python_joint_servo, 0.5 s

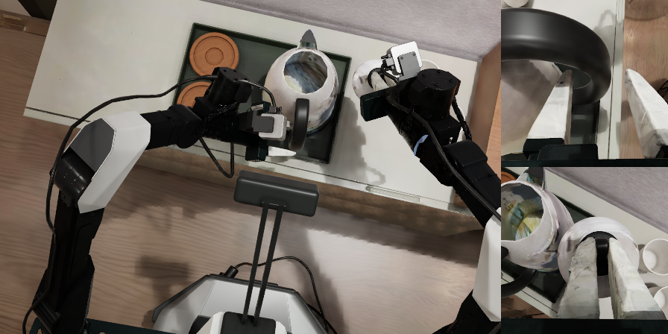R joints 33 87 -92 14 -13 -13, 486 -155 560, 69 34 -64, 44 -90 0, 12. L joints -38 105 -83 4 -26 52, 374 -20 440, 7 -84 -54, -100 -5 -4, 45. Camera 129 13 1596, 16 3 -99, 17 -99 0
right.servo_j([0.573, 1.523, -1.605, 0.244, -0.231, -0.225])
right.gripper.move(0.012)
left.servo_j([-0.669, 1.832, -1.442, 0.075, -0.459, 0.914])
left.gripper.move(0.045)

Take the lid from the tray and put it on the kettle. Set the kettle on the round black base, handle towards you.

right.servo_j([0.762, 1.698, -1.789, 0.278, -0.414, -0.185])
right.gripper.move(0.000)
left.servo_j([-0.631, 1.662, -1.153, -0.168, -0.391, 0.761])
left.gripper.move(0.067)
